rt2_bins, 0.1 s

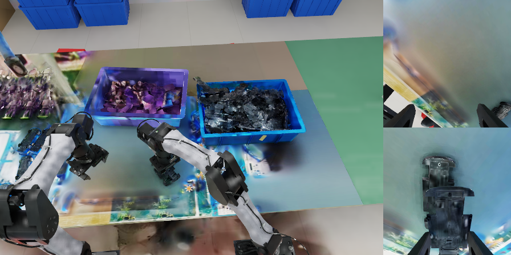R 319 26 67, 3 1 -100, 58 -82 0, 45. L 306 290 124, -1 0 -100, 81 -59 -1, 77. Camera -86 -49 932, 56 -4 -83, -7 -100 -1

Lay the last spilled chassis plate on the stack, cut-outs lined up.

0 130 130 124 127 128 126 150 128 128 128 128 128 128 38
